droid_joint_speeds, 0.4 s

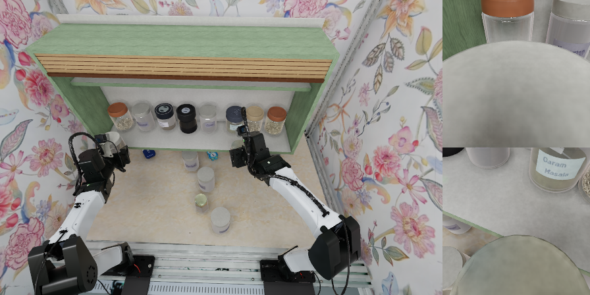R joints 28 81 73 -29 5 4, 381 -119 257, 73 29 -61, 37 -93 0, 68. L joints 16 67 42 9 8 1, 386 394 248, 95 14 -28, 15 -99 1, 79. Camera -116 -58 891, 63 2 -78, 3 -100 0

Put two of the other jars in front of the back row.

[0.00, 0.00, -0.01, 0.01, 0.00, -0.01, 0.71, 0.01, 0.00, 0.00, 0.00, 0.02, 0.01, 0.60]
